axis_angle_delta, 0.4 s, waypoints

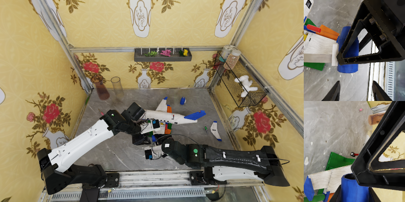R 159 -14 210, 67 53 -52, 56 10 82, 36. L 150 33 237, -5 -55 -83, -98 -12 13, 47. Camera -109 17 849, 64 -1 -77, -2 -100 0

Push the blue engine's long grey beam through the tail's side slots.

right position: -3.2 -5.7 2.9; rotation: 0.52 -0.26 -0.81 5.5; gripper: 2.2
left position: 3.5 1.1 2.4; rotation: 0.35 -0.81 -0.48 5.4; gripper: 8.8
